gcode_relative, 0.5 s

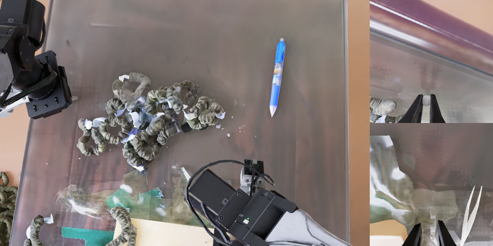R 186 -57 14, 0 0 -100, -8 -100 0, 22. L 426 262 16, 4 -15 -99, 95 31 0, 11. Camera 142 10 840, 28 4 -96, 2 -100 -4

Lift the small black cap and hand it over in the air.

T1 G91 G1 X29.9 Y-3.8 Z63.9 A16.0 B0.5 C-4.3 S24.1
T2 G91 G1 X-7.2 Y-57.9 Z79.4 A-8.1 B-14.9 C-13.3 S6.2
